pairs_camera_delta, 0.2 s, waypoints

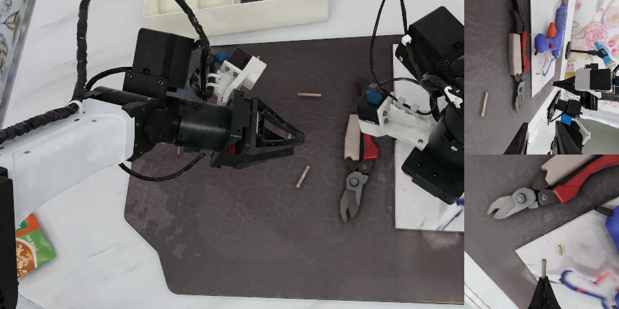R 239 33 661, 0 46 89, 64 -68 36, 2. L 72 -15 676, 96 17 22, 26 -35 -90, 28. Camera 719, -18 -39 -90

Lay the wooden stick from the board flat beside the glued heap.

R: position x=-35 y=+1 z=-7 rotation rx=-3.3 ry=-4.8 rz=+15.1 grip=-2 | L: position x=+0 y=+0 z=+0 grip=+1
